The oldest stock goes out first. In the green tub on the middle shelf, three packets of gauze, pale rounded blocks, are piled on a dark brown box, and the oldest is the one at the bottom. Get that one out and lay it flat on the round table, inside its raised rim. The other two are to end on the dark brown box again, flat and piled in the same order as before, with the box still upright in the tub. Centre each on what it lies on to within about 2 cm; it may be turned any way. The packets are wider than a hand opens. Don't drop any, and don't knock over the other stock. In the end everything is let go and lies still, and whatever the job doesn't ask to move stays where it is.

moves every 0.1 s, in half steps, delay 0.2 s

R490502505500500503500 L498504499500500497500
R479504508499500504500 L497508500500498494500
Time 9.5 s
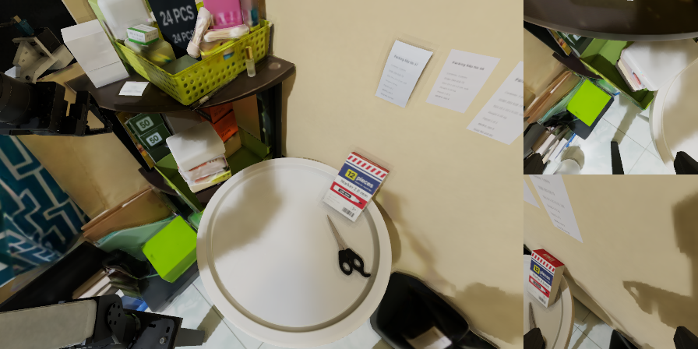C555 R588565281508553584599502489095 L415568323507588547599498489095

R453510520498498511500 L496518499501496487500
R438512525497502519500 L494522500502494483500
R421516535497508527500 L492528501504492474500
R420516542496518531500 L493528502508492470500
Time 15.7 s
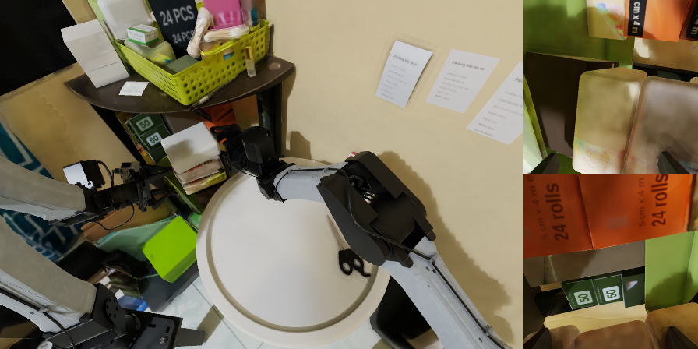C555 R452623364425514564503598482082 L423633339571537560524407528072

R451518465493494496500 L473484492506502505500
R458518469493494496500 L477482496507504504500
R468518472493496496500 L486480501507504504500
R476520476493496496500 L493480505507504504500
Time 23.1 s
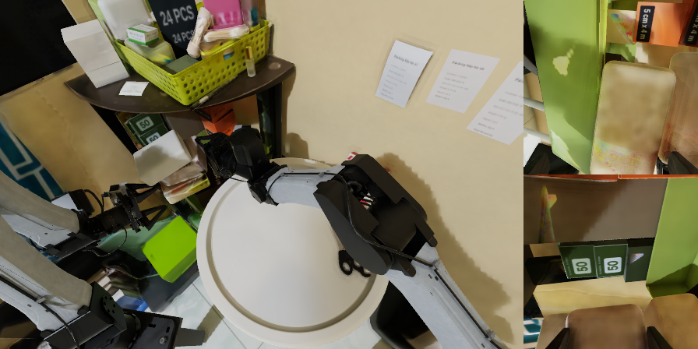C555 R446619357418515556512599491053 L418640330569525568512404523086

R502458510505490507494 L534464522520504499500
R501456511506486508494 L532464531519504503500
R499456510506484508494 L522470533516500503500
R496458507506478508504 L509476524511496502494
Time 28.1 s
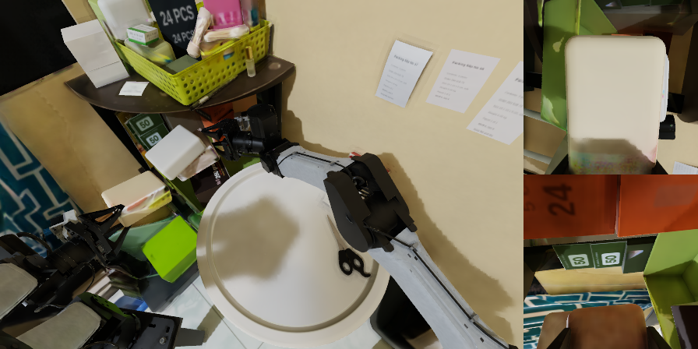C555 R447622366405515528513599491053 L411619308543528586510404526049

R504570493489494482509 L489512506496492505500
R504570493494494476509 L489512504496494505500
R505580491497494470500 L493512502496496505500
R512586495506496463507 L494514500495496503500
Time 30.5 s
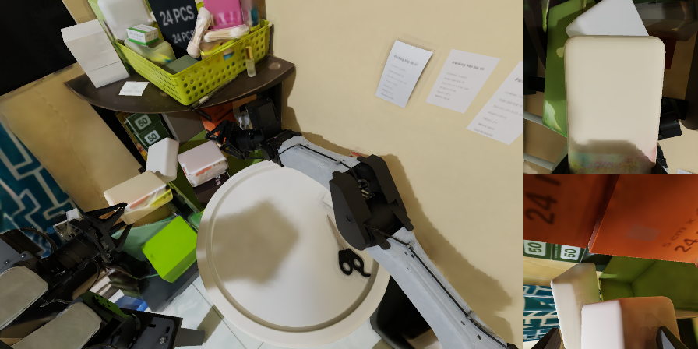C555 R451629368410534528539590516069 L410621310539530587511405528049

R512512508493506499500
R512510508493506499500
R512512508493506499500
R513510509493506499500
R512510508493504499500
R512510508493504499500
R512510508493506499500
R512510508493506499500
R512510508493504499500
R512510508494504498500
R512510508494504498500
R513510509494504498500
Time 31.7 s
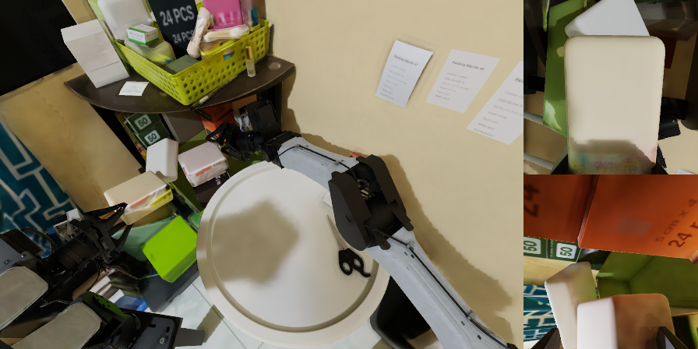C555 R451629368410534528540590516069 L410621310539530587511405528049

R511508509493504499500
R511506512504502495500
R511504518515500492500
R509500524537496488500
R506492529557490484500
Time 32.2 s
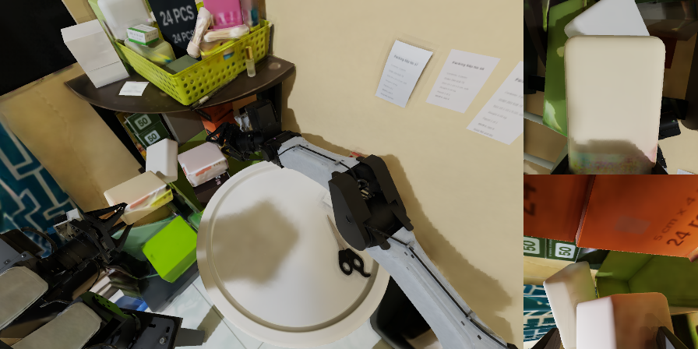C555 R452630368411536528541590516069 L410621310539530587511405528049

R505480528569492486494
R501474520570492490494
R501466498568502493488
R500428484569510497488
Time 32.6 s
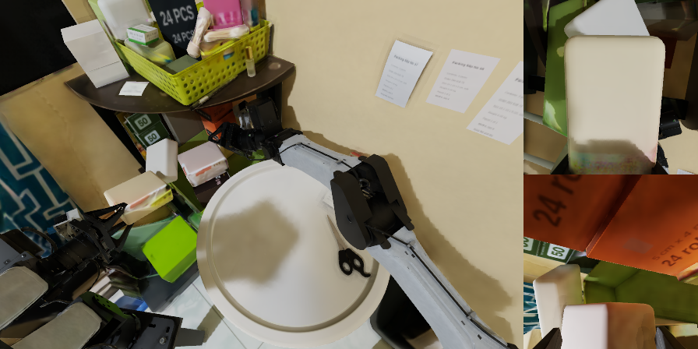C555 R454632371414538534548580535064 L410621310539530587511405528049

R495390472569516500488
R489386464567518503488
R469394454557512505488
R459406450547508504488
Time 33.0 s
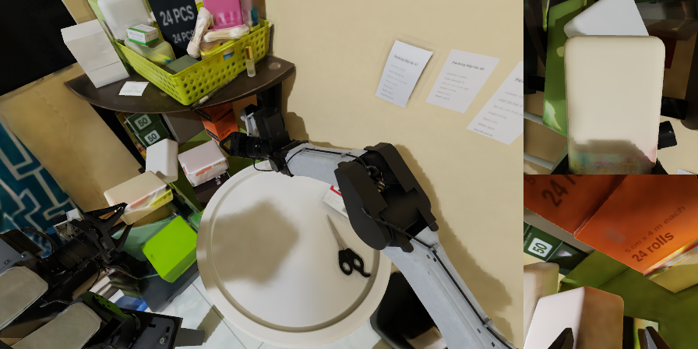C555 R461630368421537550559567544047 L410621310540530587511405528049

R447424451537504500488
R444440448529502494488
R434452448523500489488
R427464441519498485488
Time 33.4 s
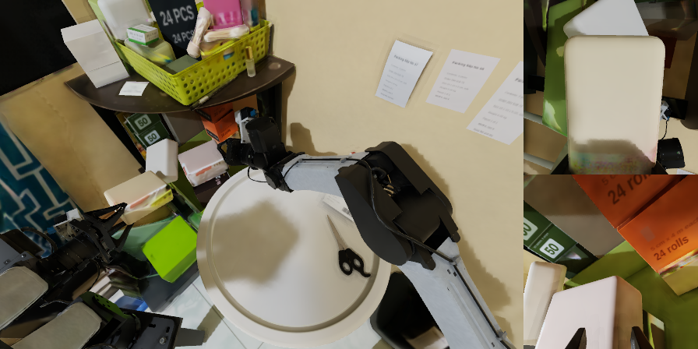C555 R458625362426533559565559548029 L410621310540530587511405528049

R424472441514496481488
R427476444514498478489
R430470452513498477491
R434468457511500475495
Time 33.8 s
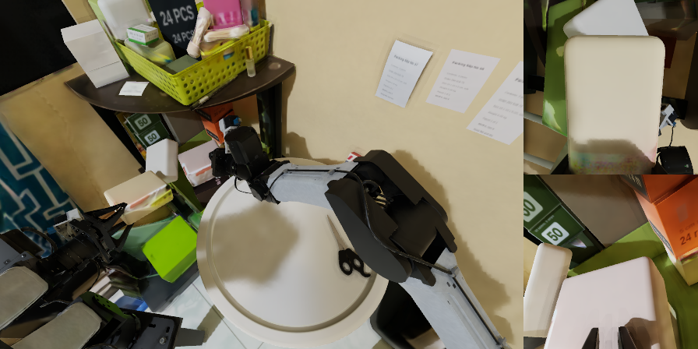C555 R451627354432540561572549548011 L410621310540530587511405528049

R435474459508500470500
R435486456506502466500
R442506454502502462500
R447536454499502459500
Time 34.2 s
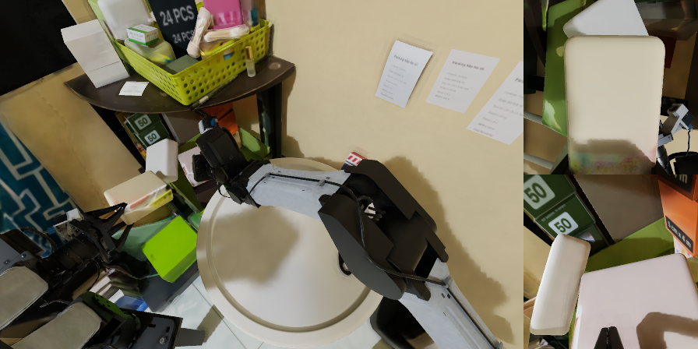C555 R443619350440545566580538547002 L410621310540530587511405528049

R459558459496498462500
R468556464495498469500
R478550470496496478500
R480542477498494485500
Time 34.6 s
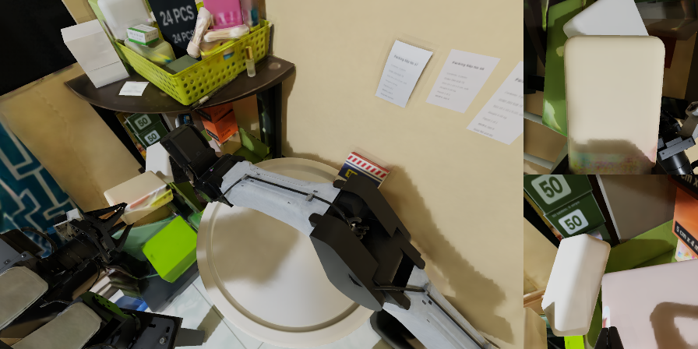C555 R438619346450554568586525544002 L410621310540530587511405528049

R476534479499492492500
R470528479501490496500
R468524479501490498500
R465520480501488498500
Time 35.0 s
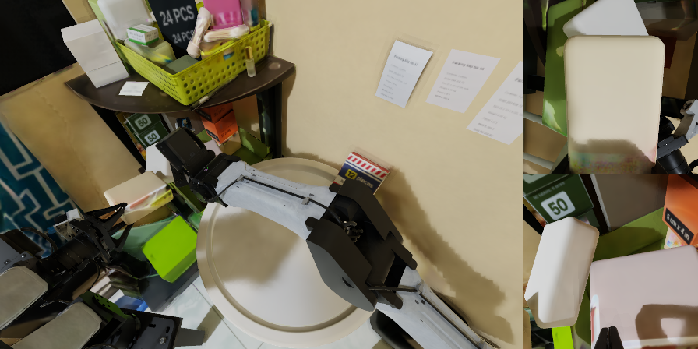C555 R440622345455558568589521542002 L410621310540530587511405528049

R469518481500490500500
R476510485502492501500
R487500491500494503500
R493494499
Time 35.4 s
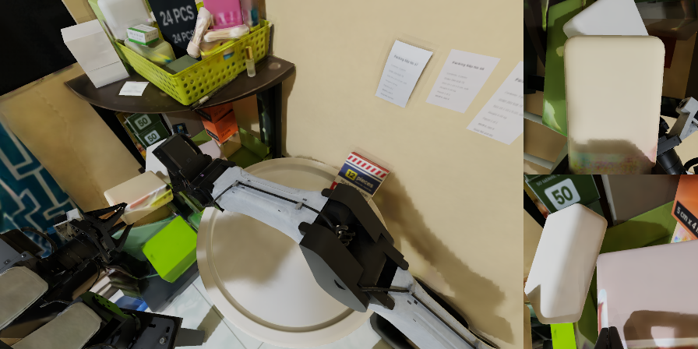C555 R436625343454559566588519545002 L410621310540530587511405528049

R497494503
R499496504
R502496504
R502498504
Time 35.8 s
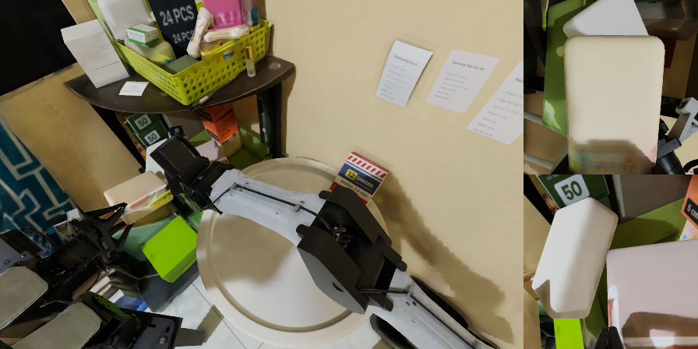C555 R435625342452558565586520546002 L410621310540530587511405528049

R505498504
R503500503
hold
hold
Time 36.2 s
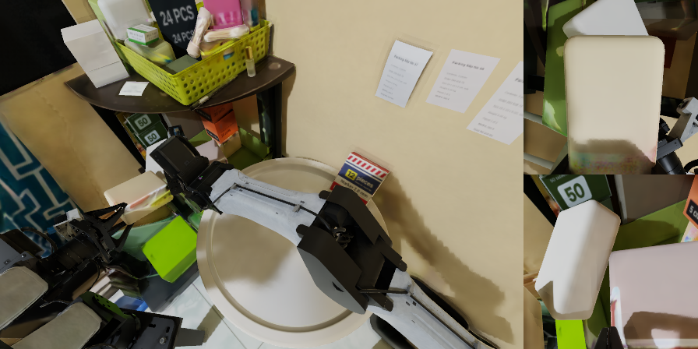C555 R435624342451558565586520547002 L410621310540530587511405528049

R491504495 L498504499
R481510488 L498510499
R475520489 L498518496
R472532486 L495524493
R478546483 L497524492
R485550484497502495500 L499520492
R495546490498504496500 L502516491
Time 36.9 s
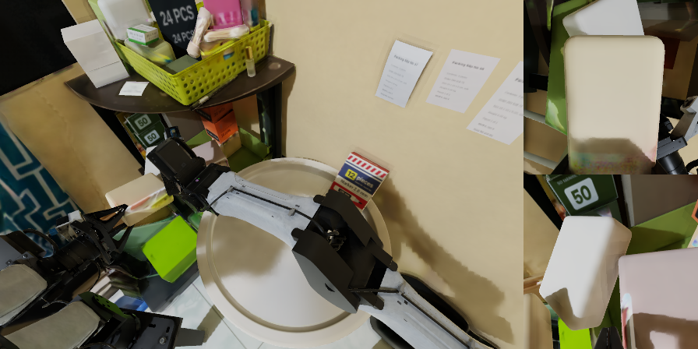C555 R431627342449556565585521548002 L409623309540530587509405529049

R500536497 L505512491
R507520504500508500500 L507512492
R517516507500512500500 L508510494
R529516512500518500500 L508510494
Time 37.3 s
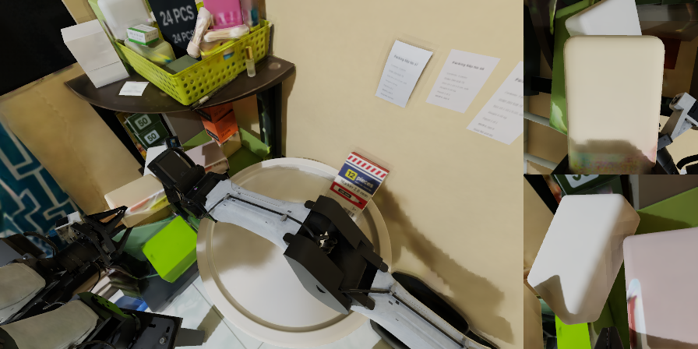C555 R430632341450558565586520548002 L409624309540530587512405528049

R536510516500522500500 L508510494
R537496519504524501500 L505508494
R534480519506524502500 L504506495
R524468518506518505500 L503502497
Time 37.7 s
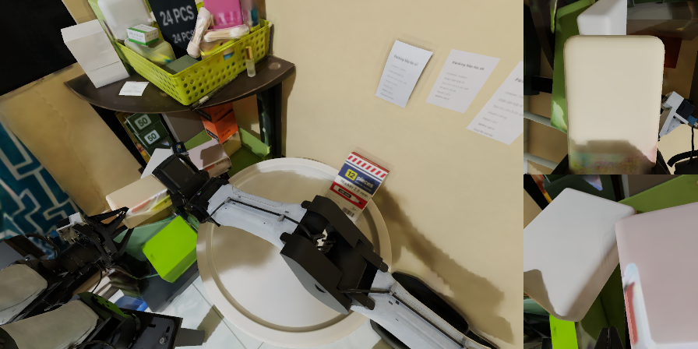C555 R434638341455560566588519543002 L410625309540530587511405528049

R515456516508514507500 L503502497
R509450514508510507500
R509450514508510507500
R508450512506508505500
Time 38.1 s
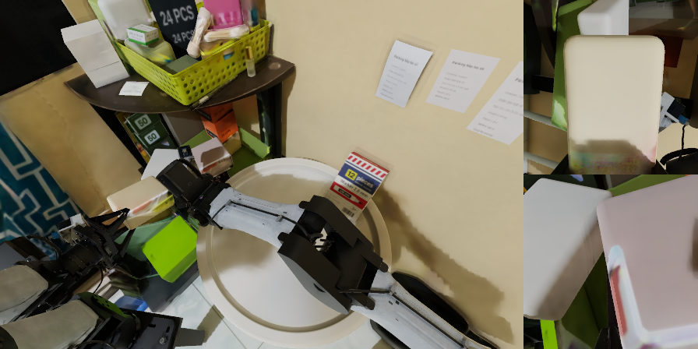C555 R436640342458560568590518539002 L410625308540530587511405528049

R508450512506508505500
R506452511506506505500
R506462508505506504500
R505480504
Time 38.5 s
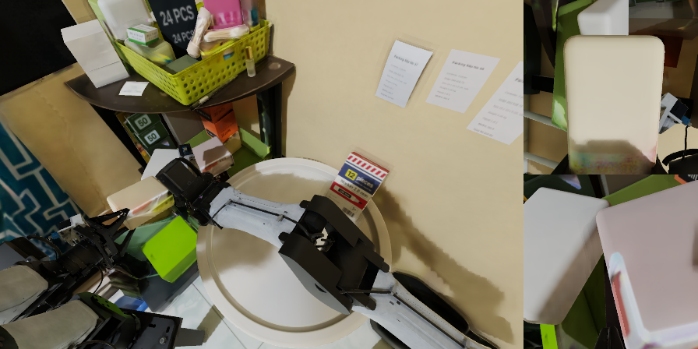C555 R436636343459558571591519537002 L410625308540530587511405528049

R503502503
R500516497
R498518496
R498516496
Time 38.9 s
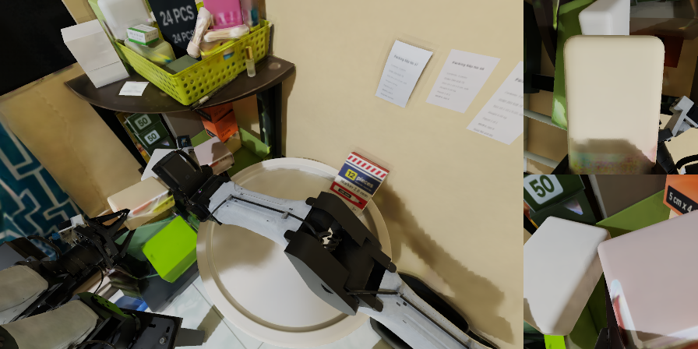C555 R437632344460555573591520535002 L410625308540530587511405528049

R498516496
R498516496
R498516496
R498516496
R498516496
R500514497
R502498489 L496490499
R503482481 L492482493
R511464472 L489470491
R519440466500498500500 L491460489
R537410464507494504500 L502460494498506499500
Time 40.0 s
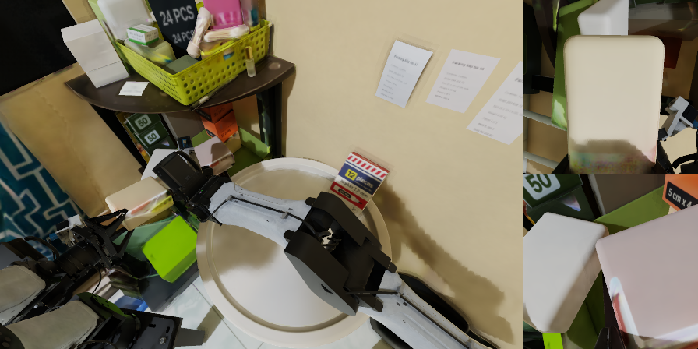C555 R438635343461558572592518535002 L408623308538530587511405528049

R550384464513490509500 L514460499497508495500
R563376468521486513500 L525460508498512493500
R569374476526482515500 L527458518498516493500
R580380472526480515500 L527460524498520493500
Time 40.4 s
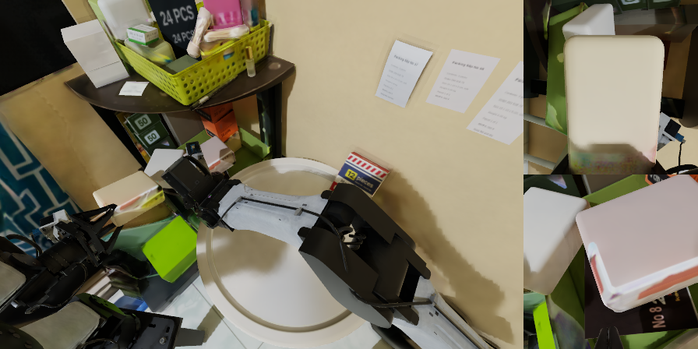C555 R448630335462561570592515537002 L407616308540530587514405527049

R593386473528480514500 L524462527497520492500
R605384465528478514500 L539468526498522493500
R611382456531476514500 L555474525498526493500
R617386451529474512500 L580478525498532496500
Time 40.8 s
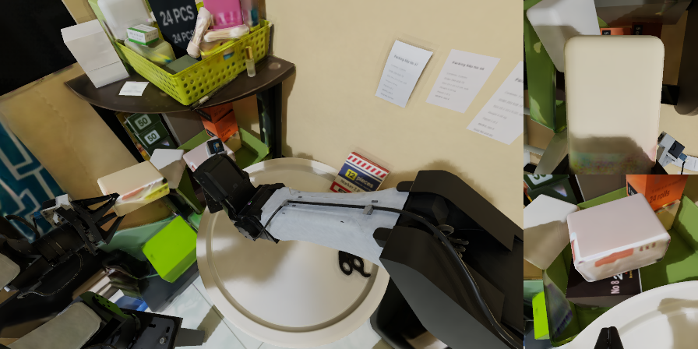C555 R466620329456556570588513545002 L412610311550529582517404524049

R620390448530474511500 L591476527501536498500
R617402449527474508500 L601480525503536500500
R614416449526474507500 L603490522502532501500
R609430449523476504500 L607506512500530503500
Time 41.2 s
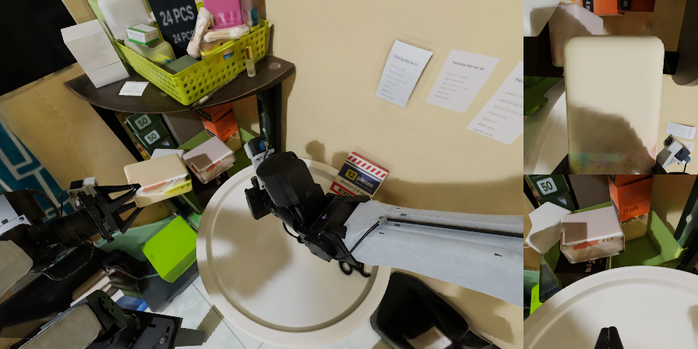C555 R490608321449549571584510553002 L429606314569526567520403517049

R609442449521476503500 L608514507502526504500
R610450445518476500500 L613524501503524505500
R615460442515474498500 L618530500506522505500
R611470440514474496500 L613536501507516504500
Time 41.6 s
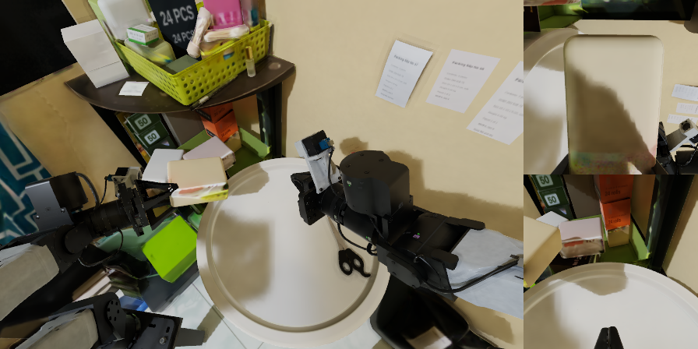C555 R511599315444541572581507558002 L450608311585526546523404513049

R605482438510472495500 L608534507510510504500
R587494438505472494500 L604534512516502500500
R573500439502470494500 L603532516520498499500
R543506445501470496500 L585532519522490496500
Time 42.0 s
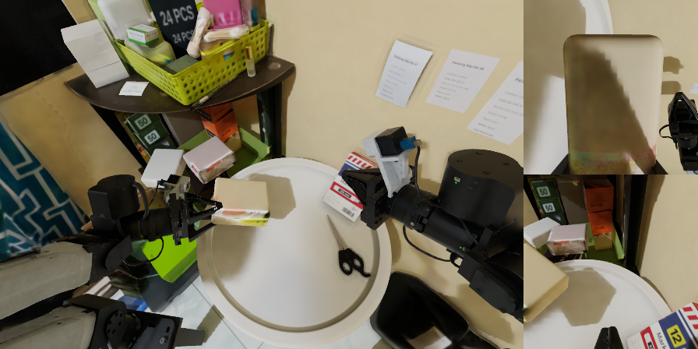C555 R533592311443535574580502560002 L471618304591531526529405513049

R522510450500472497500 L570522527525486493500
R497510460498476499500 L539508537528482490500
R488508468500480500500 L517502541525480490500
R486502477503486500500 L501504538518478492500
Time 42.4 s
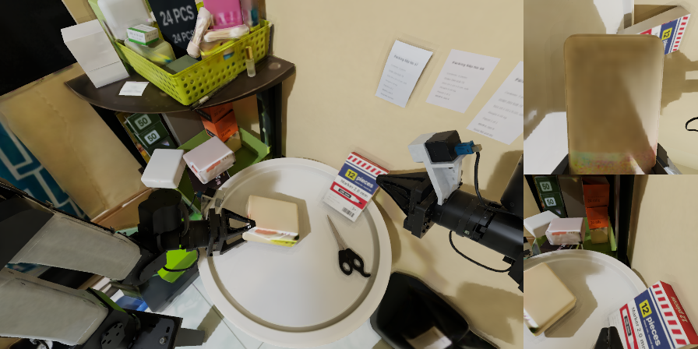C555 R542592306438536570575502566002 L484629301593532520531405509049

R490500484503490500500 L498506530512480495500
R493498486504492501500 L494504524508482497526
R493498486504492501500 L493502520506484500526
R496500489503494500500 L480500517503484500517
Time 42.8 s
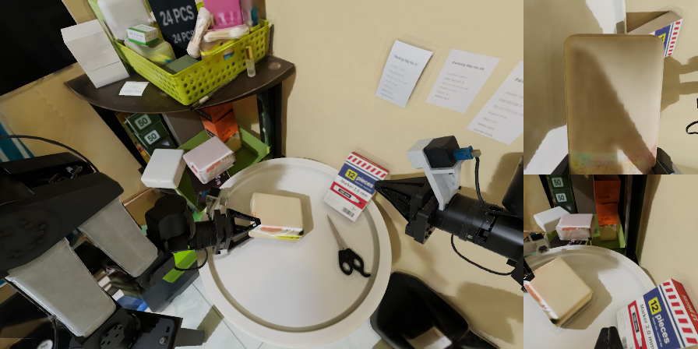C555 R541592305436537567573502569002 L485630303593527525527404504057

R497500495 L470498513503486500500
L455492511503488500500
L448480508506490500500
L451456502506494500506
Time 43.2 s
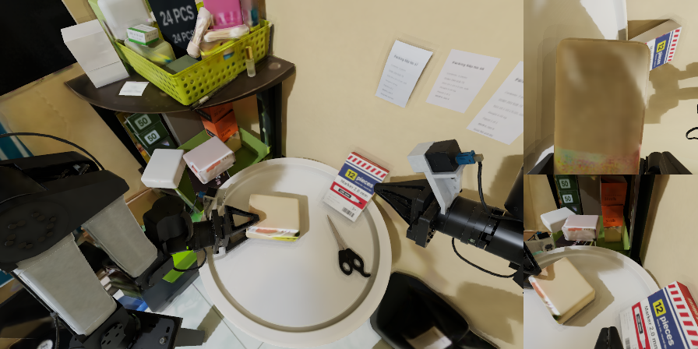C555 R540592303434535566571501571002 L482631304592528528528404506074

L456442496504498501506
L463432491
L467440487491500508500
L475464489482500508500
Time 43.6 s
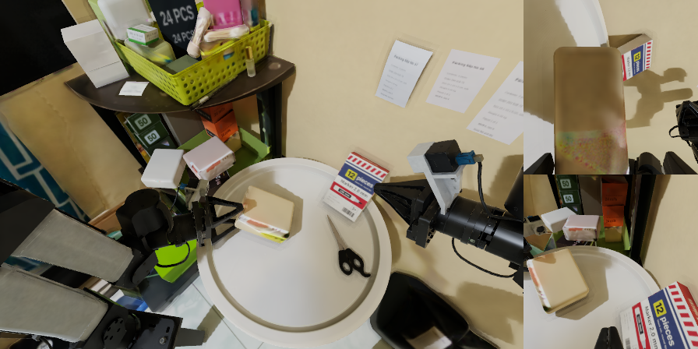C555 R540592303434535566571501571002 L475617306592521533523403497080

L481484491478498510500
L487518494474496512500
L491526495478496510500
L495520503486494507500
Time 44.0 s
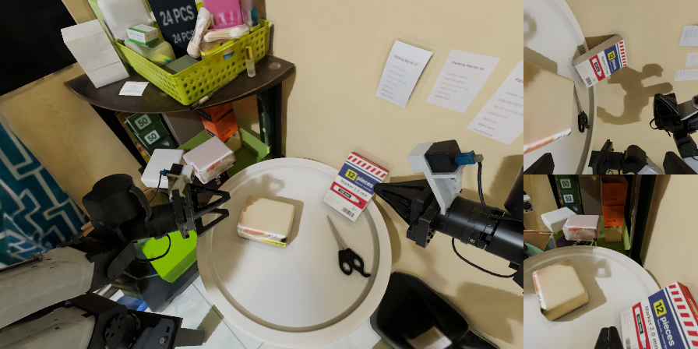C555 R540592303434535566571501571002 L472608304593522531524403498080

L496510510493494505500
L497502513499494504500
L497500516502494504500
L497498516503494503500
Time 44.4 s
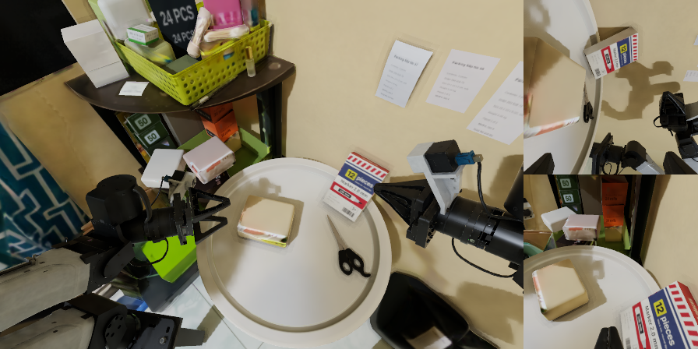C555 R540592303434536566571501571002 L471611303592526528526404505080

L497502513502494501500
L496502510502494501500
L498500509
L499498504
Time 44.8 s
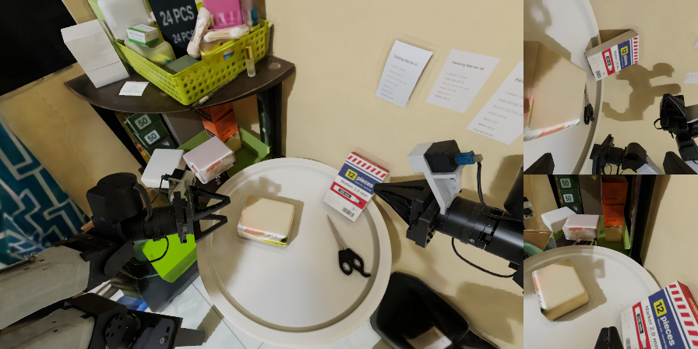C555 R540592303434536566571501571002 L471611304592527530527404505080

L500496503
hold
hold
hold
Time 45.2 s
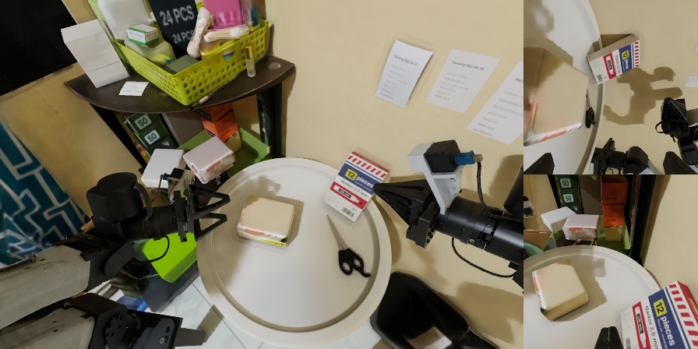C555 R540592303434536566571501571002 L471611305591527532527404504080

hold
hold
L500502497
L500502497
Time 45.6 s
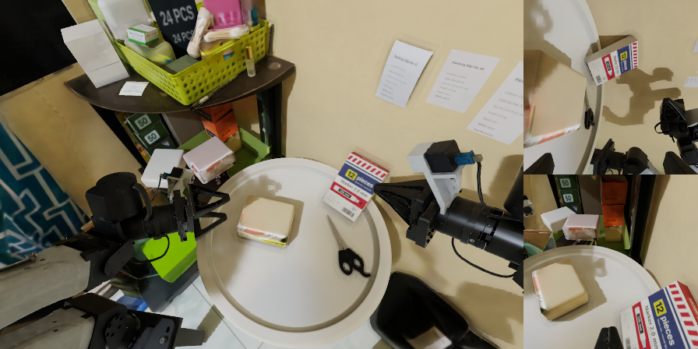C555 R540592303434536566571501571002 L471610305591526532527404504080

L500502497
R482504508 L483500504497496500500
R464506519 L468496512497492500500
R428512543 L436492524496484499500
R401512564504500501500 L415490530494482498500
R380508589509502502500 L399488533495480496500
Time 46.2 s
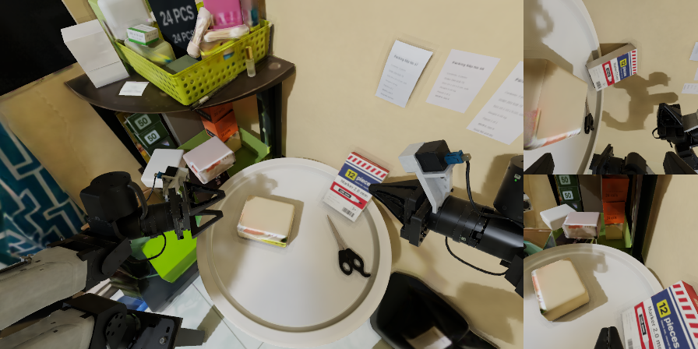C555 R535595305433539564570502572002 L466610308589526538526404506080

R371492607516506506500 L397488529495482496500
R373470620523508510500 L395496519497484495500
R376460623526506512500 L396506512495484493500
R389470618523506513500 L391518508494482492500
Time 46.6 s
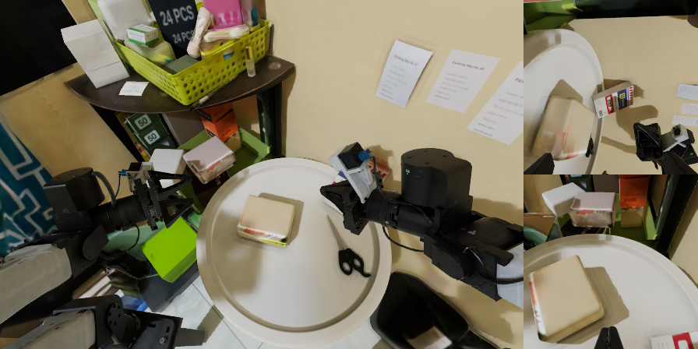C555 R515607316433546558567505574002 L446608317579526555523403512080

R398482610522502511500 L388522506497482492500
R406498604518500510500 L393524510499484492500
R409508601513496509500 L400526511502488491500
R409514598512494508500 L415530515505492491500
